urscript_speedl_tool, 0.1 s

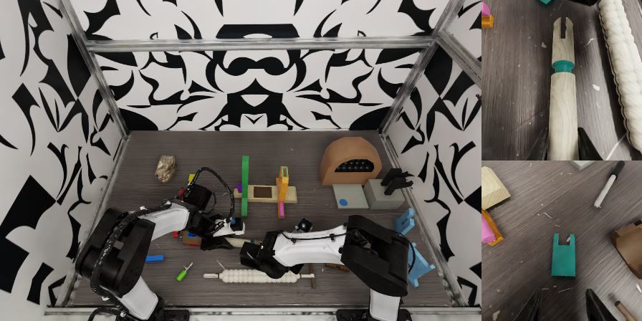R 169 838 333, 46 70 54, 77 -1 -64, 42. L -38 843 351, 66 75 -8, -7 -4 -100, 26. Camera 882, 0 78 63, 100 0 0

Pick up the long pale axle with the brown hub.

speedl(in_tool([0.000, 0.000, 0.000, 0.00, 0.00, 0.00]), a=5) # right
rq_move(136) # right
speedl(in_tool([-0.016, 0.010, -0.092, 0.30, -0.01, -0.41]), a=5) # left
rq_move(220) # left
